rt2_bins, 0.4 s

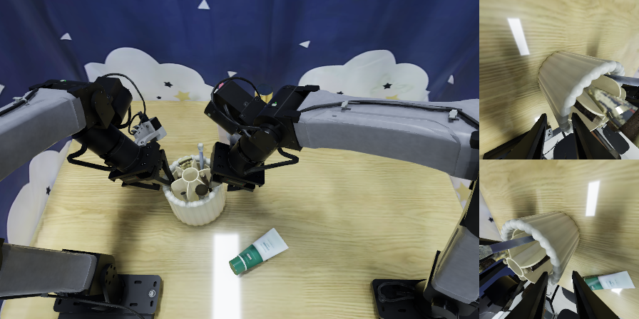R 198 90 118, -2 45 -89, -3 -89 -45, 38. L 203 216 111, -8 -46 -89, -3 -89 46, 38. Camera -70 41 636, 53 2 -85, 2 -100 -1

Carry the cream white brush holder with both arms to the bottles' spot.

0 128 128 126 128 128 128 151 128 128 126 128 128 129 150
